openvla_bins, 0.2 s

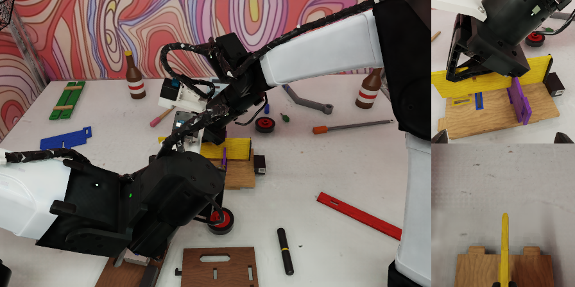R -63 -9 601, -69 50 52, 7 -67 74, 5. L -29 40 487, 27 -33 91, 96 19 -22, 77. Camera 495, -3 -74 -68

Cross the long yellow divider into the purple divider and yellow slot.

128 130 130 128 128 128 0 128 128 128 128 129 127 208
